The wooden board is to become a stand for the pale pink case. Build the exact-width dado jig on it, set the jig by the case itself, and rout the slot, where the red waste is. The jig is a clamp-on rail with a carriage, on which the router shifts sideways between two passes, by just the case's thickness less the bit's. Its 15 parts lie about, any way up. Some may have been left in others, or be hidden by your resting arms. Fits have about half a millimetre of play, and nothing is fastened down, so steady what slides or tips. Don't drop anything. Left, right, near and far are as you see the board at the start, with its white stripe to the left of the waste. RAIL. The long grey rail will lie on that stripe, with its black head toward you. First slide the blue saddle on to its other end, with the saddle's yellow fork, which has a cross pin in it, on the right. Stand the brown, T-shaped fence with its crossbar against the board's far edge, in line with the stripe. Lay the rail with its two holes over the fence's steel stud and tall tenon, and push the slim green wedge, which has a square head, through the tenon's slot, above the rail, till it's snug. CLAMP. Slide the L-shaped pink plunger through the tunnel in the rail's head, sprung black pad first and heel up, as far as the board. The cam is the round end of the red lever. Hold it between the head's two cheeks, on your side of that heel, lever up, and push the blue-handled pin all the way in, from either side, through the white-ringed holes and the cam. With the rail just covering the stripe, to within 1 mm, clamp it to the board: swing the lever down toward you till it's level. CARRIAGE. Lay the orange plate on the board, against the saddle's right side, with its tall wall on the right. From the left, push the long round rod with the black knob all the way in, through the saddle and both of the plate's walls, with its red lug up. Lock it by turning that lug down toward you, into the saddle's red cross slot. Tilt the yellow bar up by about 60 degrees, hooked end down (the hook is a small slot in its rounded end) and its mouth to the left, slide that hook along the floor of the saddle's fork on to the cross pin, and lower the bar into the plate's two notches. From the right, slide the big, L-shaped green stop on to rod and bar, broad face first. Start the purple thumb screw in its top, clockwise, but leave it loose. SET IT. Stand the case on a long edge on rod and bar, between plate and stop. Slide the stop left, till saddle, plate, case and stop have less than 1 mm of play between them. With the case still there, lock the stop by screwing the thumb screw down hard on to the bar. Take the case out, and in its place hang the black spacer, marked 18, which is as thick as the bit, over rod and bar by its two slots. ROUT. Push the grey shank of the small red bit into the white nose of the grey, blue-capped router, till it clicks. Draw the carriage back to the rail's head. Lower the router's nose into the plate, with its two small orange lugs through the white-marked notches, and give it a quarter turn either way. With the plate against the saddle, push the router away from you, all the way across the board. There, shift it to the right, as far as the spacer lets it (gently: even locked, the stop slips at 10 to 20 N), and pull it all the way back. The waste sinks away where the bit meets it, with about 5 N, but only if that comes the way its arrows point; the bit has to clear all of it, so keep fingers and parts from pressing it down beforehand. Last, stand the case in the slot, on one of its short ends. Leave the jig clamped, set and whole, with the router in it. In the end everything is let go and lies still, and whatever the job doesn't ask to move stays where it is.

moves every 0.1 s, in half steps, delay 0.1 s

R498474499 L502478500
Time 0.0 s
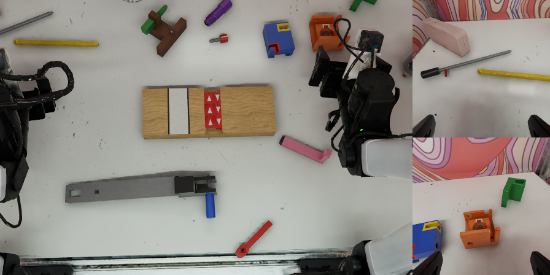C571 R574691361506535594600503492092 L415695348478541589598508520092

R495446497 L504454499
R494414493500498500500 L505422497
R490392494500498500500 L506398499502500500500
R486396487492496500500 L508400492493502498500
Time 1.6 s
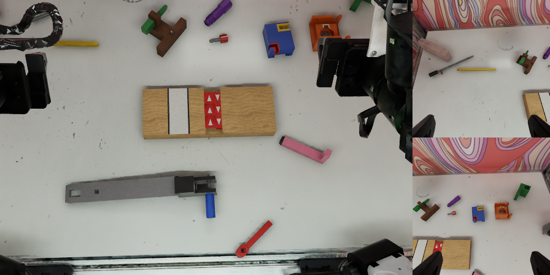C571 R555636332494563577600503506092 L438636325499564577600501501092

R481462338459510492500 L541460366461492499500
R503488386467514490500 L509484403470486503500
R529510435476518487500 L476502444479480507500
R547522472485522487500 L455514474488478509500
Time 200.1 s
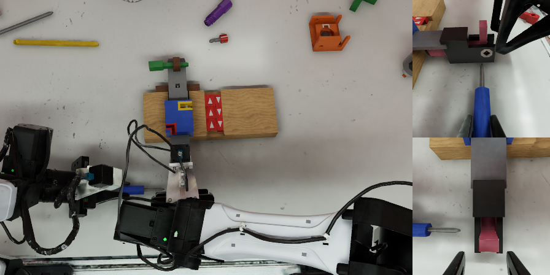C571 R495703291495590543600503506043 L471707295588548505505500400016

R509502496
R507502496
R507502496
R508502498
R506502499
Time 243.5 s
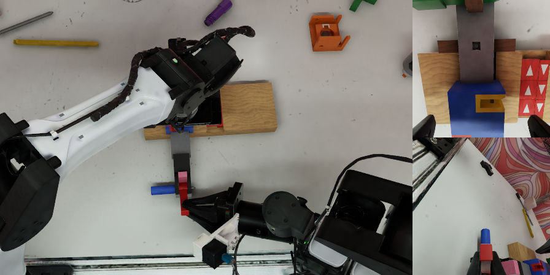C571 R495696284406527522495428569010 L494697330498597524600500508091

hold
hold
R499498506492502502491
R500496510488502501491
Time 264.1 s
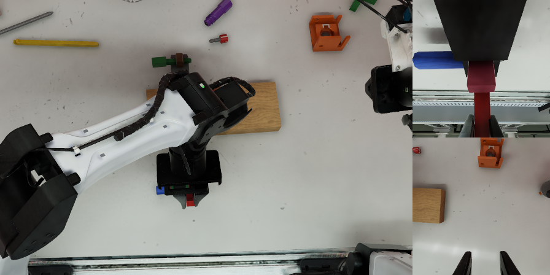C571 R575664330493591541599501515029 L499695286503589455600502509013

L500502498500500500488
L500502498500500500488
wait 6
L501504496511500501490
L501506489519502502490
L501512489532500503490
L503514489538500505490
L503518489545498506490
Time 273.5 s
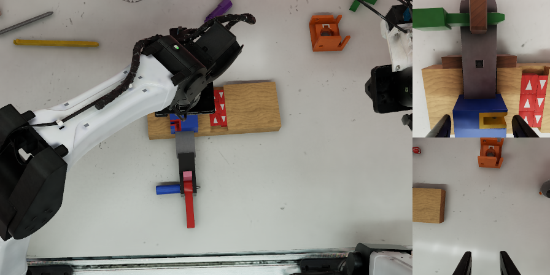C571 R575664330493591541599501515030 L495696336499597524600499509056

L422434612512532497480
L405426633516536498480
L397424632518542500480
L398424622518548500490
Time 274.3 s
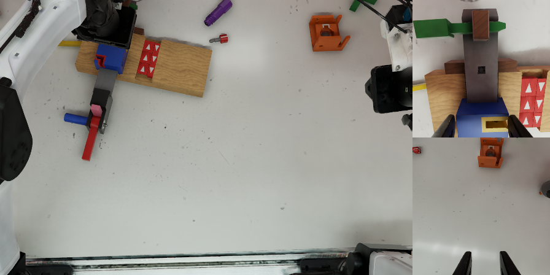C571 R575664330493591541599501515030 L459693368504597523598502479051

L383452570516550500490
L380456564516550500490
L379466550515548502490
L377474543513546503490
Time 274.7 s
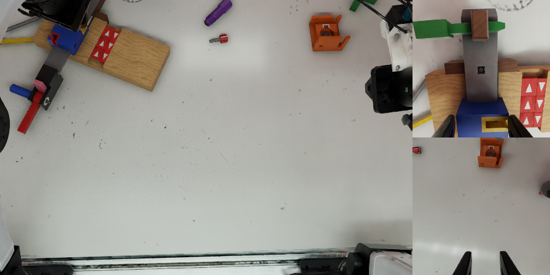C571 R575664330493591541599501515030 L438693379509597524592501460051

L379488528509544504490
L381502519507542504490
L395514507503536505490
L403528499499532504490
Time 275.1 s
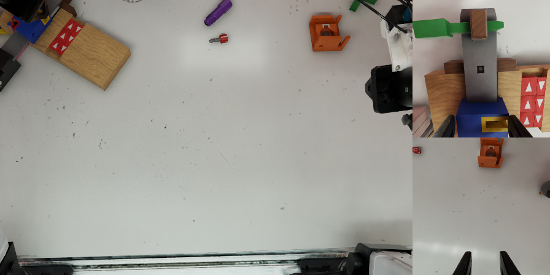C571 R575664330493591541599501515030 L420693384516595525583501445051

L426542491493524506490
L441554486489518507490
L455552484487512507490
L459550483488508509490
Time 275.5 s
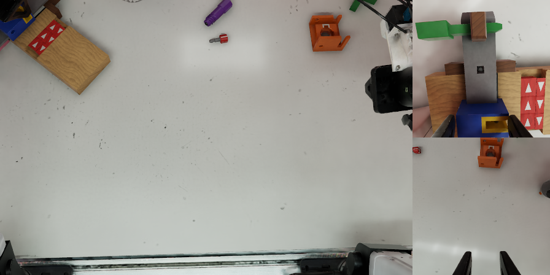C571 R575664330493591541599501515030 L414694385521594526577500437051

L459550483488504511490
L459550483488502511490
L461550483488502511490
L461550483488502511490
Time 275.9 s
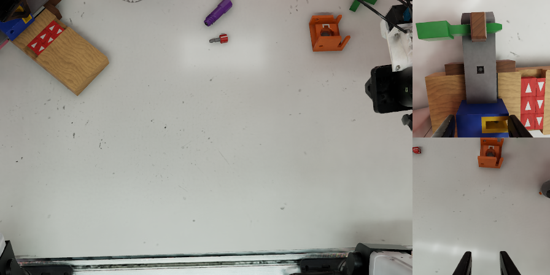C571 R575664330493591541599501515030 L414694385522594525576500435051

L461550485488502511490
L461550485488500511490
L461550485488500511490
L461550485488500511490
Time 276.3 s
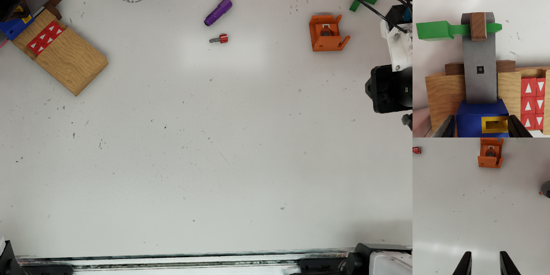C571 R575664330493591541599501515030 L414694385522594525576500434051

L463550484488500511490
L461550485488500511490
L463550484486498512490
L463550484486498512490
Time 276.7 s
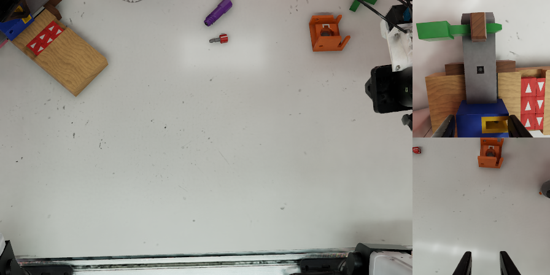C571 R575664330493591541599501515030 L414694385523594525575500434051

L461550485486498512490
L463550484486498512490
L500500500500500500490
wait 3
L498502499500500500522
L498502500500500500522
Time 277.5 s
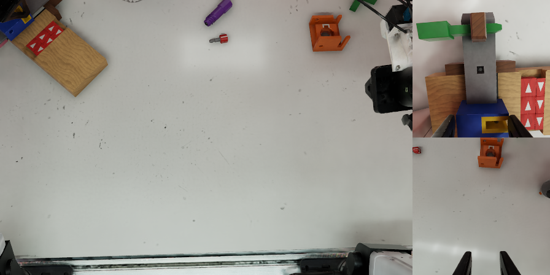C571 R575664330493591541599501515030 L413694385523594525575500434053

L498502500500500500518
L508498498
L514494499
L516492498
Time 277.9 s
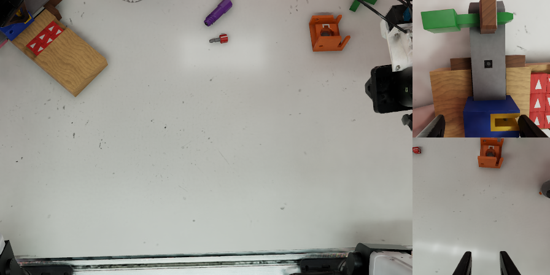C571 R575664330493591541599501515030 L411695385521595525575501434072

L514492499
L510492498
L508494498
L508494498
L508494498
L505494497
L503494497
L500494498
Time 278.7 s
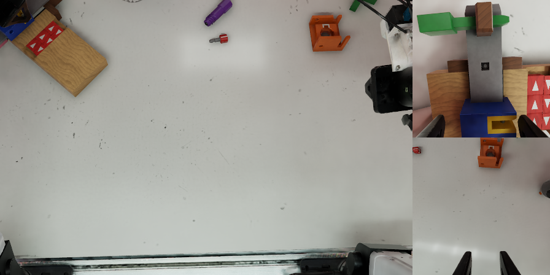C571 R575664330493591541599501515030 L412695385522594525575500434072

L500490500
L498490500
L498492500
L498490500
L499490502
L499492502
L498496499500498502500
L495500495501498504500
L496506491501496506500
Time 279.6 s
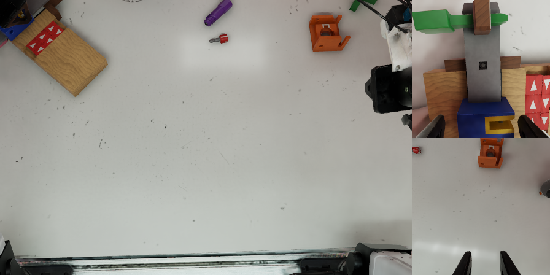C571 R575664330493591541599501515030 L412696384522595524575499434072

L498510490502496508500
L496506499504498509500
L493504506507498511500
L489506507507498511500
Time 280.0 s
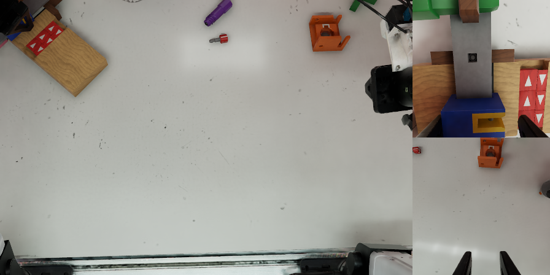C571 R575664330493591541599501515030 L413697381521595522576498435072

L488510501505496511500
L486508503506496509500
L489502505506496509500
L490498509506498507500
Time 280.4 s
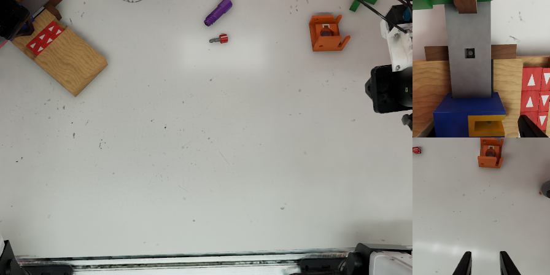C571 R575664330493591541599501515030 L412699380519596522577500436072

L490496511506498507500
L492496510506500507500
L492496508506500507500
L492496508503500505500
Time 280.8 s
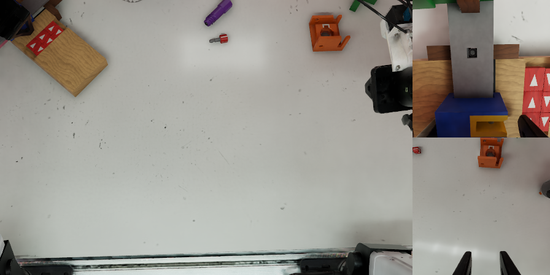C571 R575664330493591541599501515030 L412699380518595524577501436072

L493496506
L497498505
L497496505
L499496504
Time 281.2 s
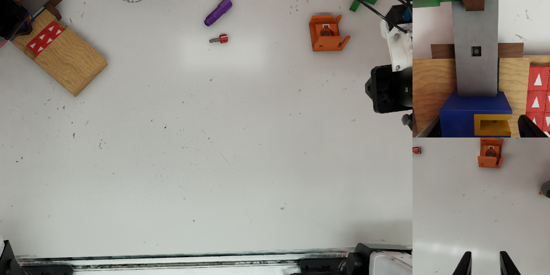C571 R575664330493591541599501515030 L411699380516596524577503436072

L499496504
L499496504
L501498504
hold
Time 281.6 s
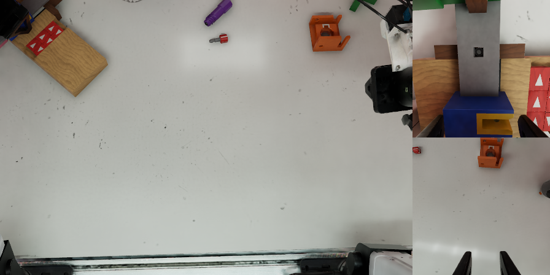C571 R575664330493591541599501515030 L411699381516596525577504436072

hold
hold
L500502500500500500460
L502504500500500500460
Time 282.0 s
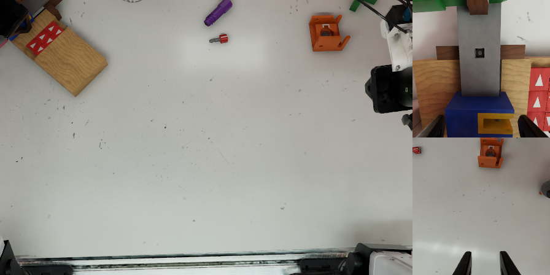C571 R575664330493591541599501515030 L411699381516595525577504437072

L502504500500500500460
L503504497500500498460
L501504498500500498460
L501504498500500498460
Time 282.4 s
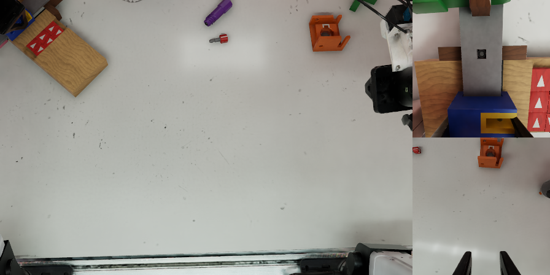C571 R575664330493591541599501515030 L411698381515595526577505437052

L501504498
L501504498
L501504498
L501504498
L501504498
L501504498
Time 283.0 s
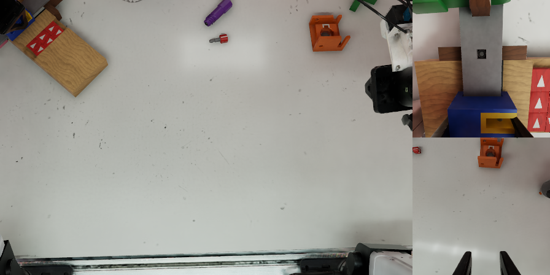C571 R575664330493591541599501515030 L411699381515595526577505437052

L501504498
L503504497
L503504497
L503504497
L501502498
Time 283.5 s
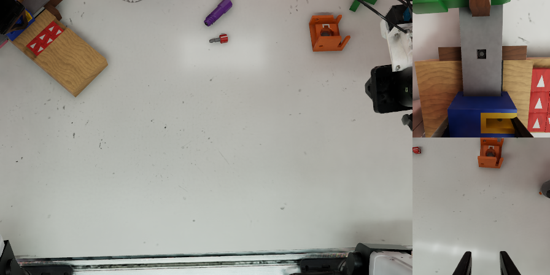C571 R575664330493591541599501515030 L411699381515595526577505437052

L501502498
L501502498
L501496498496500499490
L501488498
L501478498494500499490
L500468500494500499490
L500456500494500499490
L500446500494500501490
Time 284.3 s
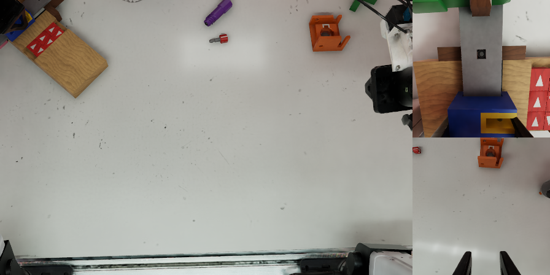C571 R575664330493591541599501515030 L411698381516596523577502436052

L500446500
L499448504
L499452506507500502490
L499454511509500502490
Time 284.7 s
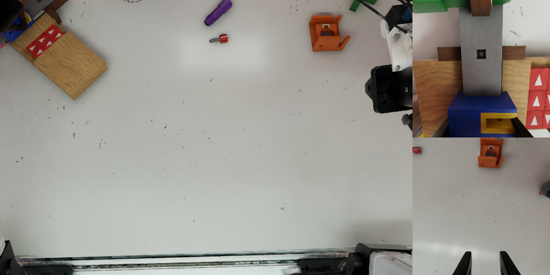C571 R575664330493591541599501515030 L411697379517597516577497436052

L498454517513500503490
L497452519513500503490
L498456519513500503490
L498460517513500501490
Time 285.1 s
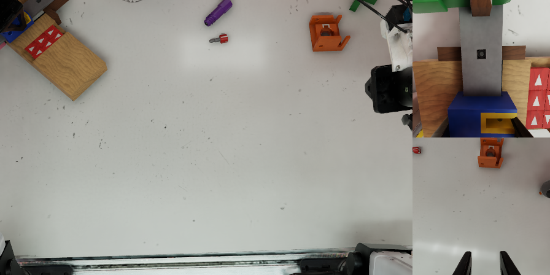C571 R575664330493591541599501515030 L411696379517597517577498436052

L500476510508500500490
L500486502
L500486502
L500486502
L500486502
L500486502
L500486502
L500488502
L500488502
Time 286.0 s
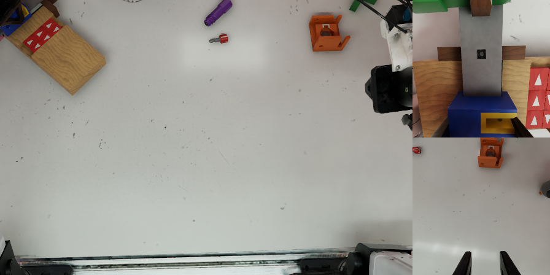C571 R575664330493591541599501515030 L411693381516597520577500436052

L500494500
hold
L502506500
L502506500
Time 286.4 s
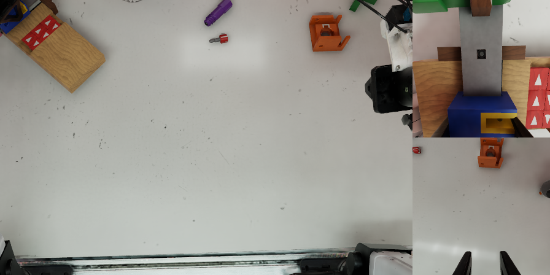C571 R575664330493591541599501515030 L411691381516596521577501436052

L502504500
L500504500
L500504500
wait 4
L515504492498496500490
L529504483498492500490
L543502473498488500490
L554492470502484500490
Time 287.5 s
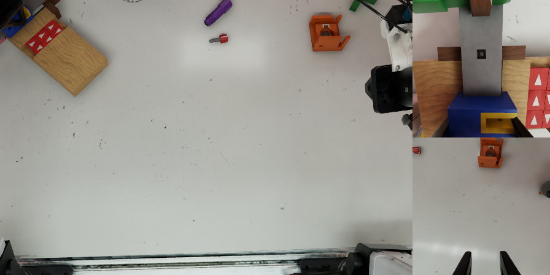C571 R575664330493591541599501515030 L413694379517597519578499437052

L561482471507478502490
L559480473509474502490
L559484473507470504490
L558490476507468504490
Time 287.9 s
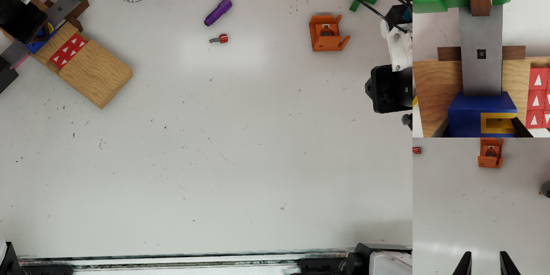C571 R575664330493591541599501515030 L425694371517597519581497441052

L557496474505468505490
L557500472505466505490
L555498474505466505490
L556498476507464504490
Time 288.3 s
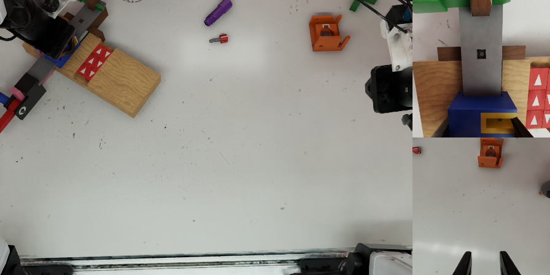C571 R575664330493591541599501515030 L438694363515597519586496449052

L556496478507464504490
L556496478507464504490
L556496478507464504490
L556498478509464504490
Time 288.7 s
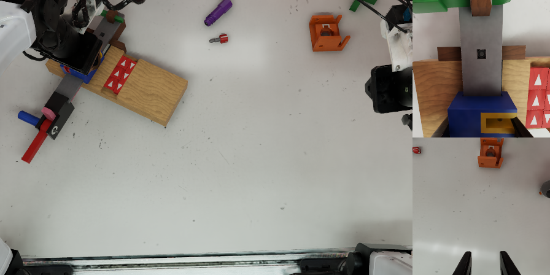C571 R575664330493591541599501515030 L450694355513597520591496459052

L556498478509464504490
L557498480509462504490
L557498482509462504490
L556498484511462503490
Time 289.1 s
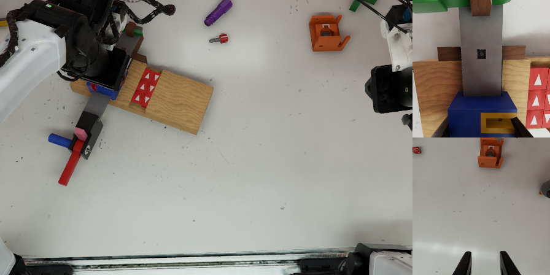C571 R575664330493591541599501515030 L460694347511597519595496468052

L556498484511462503490
L556498484512462505490
L558496484512462505490
L557498482512462505490
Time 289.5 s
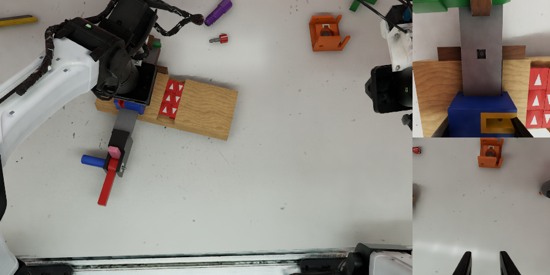C571 R575664330493591541599501515030 L474695339508598520598496480052

L554498485512462505490
L545498491512464505490
L535498502512466505490
L528500514512470507490
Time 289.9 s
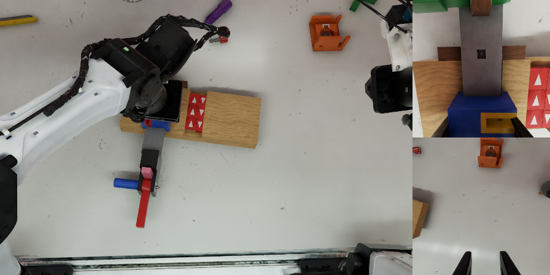C571 R575664330493591541599501515030 L485695330507598520599495490052

L522504523514474507490
L517510529515476509490
L512518530513480509490
L510522531513484511490
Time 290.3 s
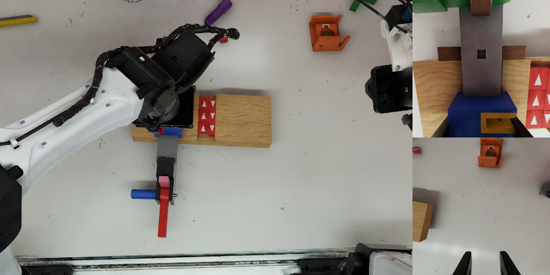C571 R575664330493591541599501515030 L489693327507598520600494498052

L510522533513486511490
L513520530513488509490
L514520532515488509490
L512518534515488509490
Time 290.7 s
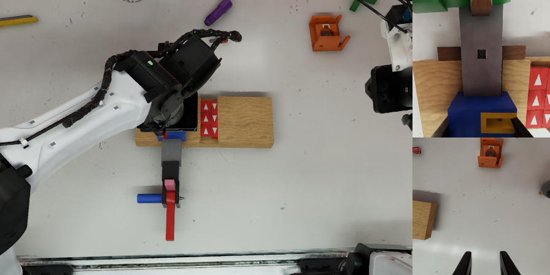C571 R575664330493591541599501515030 L490695326505598519600495501052

L509516537515488509490
L506514540515490509490
L504512542516490508490
L504510542516492508490
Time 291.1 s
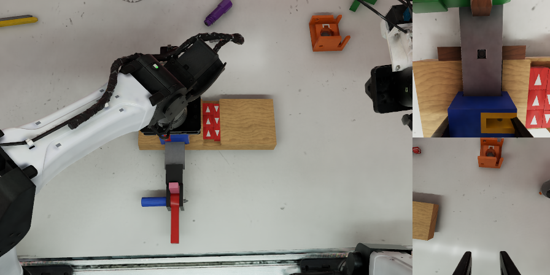C571 R575664330493591541599501515030 L491696325504598519600495503052

L502510543516492508490
L504510542516492508490
L501508539514494507490
L499504529514496507490
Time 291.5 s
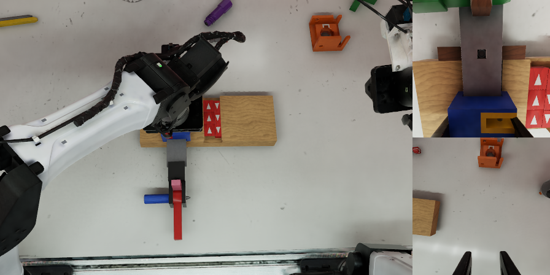C571 R575664330493591541599501515030 L492697327503598521600496505052

L497498519509498504490
L495496512507498502490
L497496505
hold
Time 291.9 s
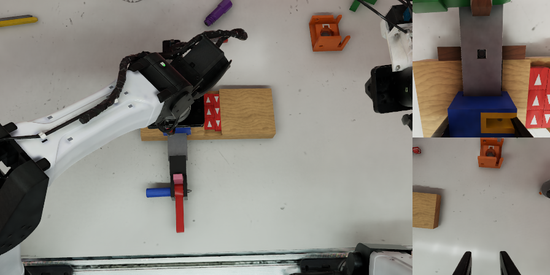C571 R575664330493591541599501515030 L492698330501597525600498506052

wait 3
L500504498
L500508500
L500512500500500502490
L500518498
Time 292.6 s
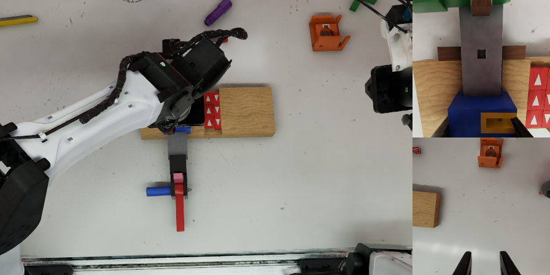C571 R575664330493591541599501515030 L492698330501597526600498506052

L499524496
L499530496
L496532493
L494530491495500505490
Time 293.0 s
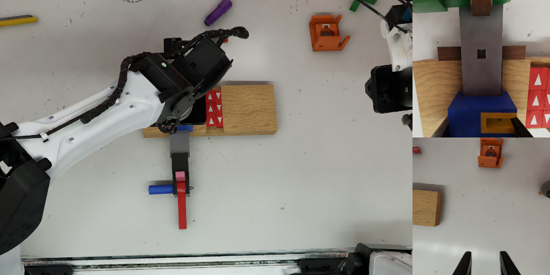C571 R575664330493591541599501515030 L493698331501596528600497506052

L491528490495500505490
L491526490495500505490
L491524490495500505490
L491522490495500505490
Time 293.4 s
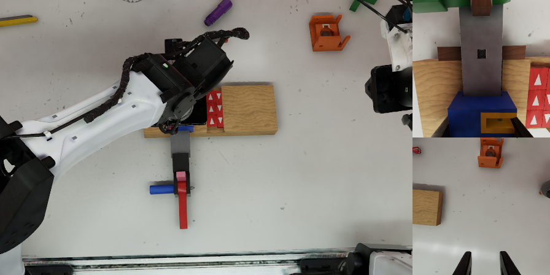C571 R575664330493591541599501515030 L493699331501596528600497506052

L491522490495500505490
L491520490495500505490
L491516490495502505490
L492512492497502505490
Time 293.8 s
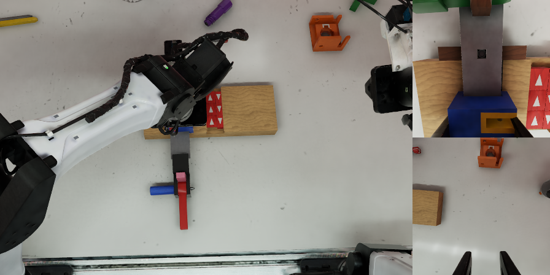C571 R575664330493591541599501515030 L493700331501596527600497507052

L492510492497502505490
L492508492
L494508491
L492508492
L494508491
L494508491
L494508491
L492508494
L492506492
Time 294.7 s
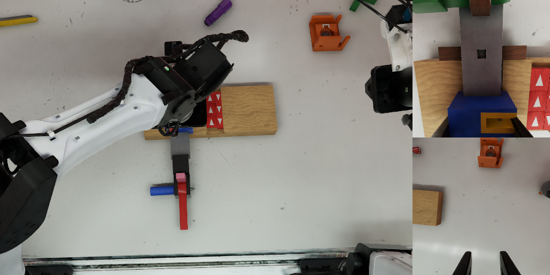C571 R575664330493591541599501515030 L493700331500596528600498507052

L492508492
L492506494
L492506494495500503531
L492506494495500503531
L494506493497500503527
hold
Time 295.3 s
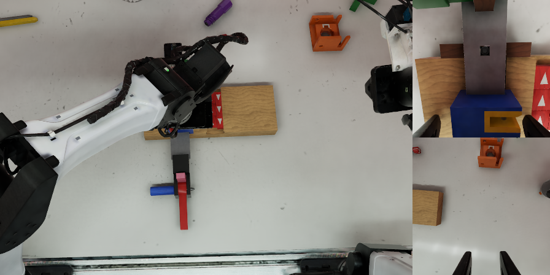C571 R575664330493591541599501515030 L492701330499596527600499506081

hold
L502498501
L503498503
L502488501
L502476501
L503462503
L507448504
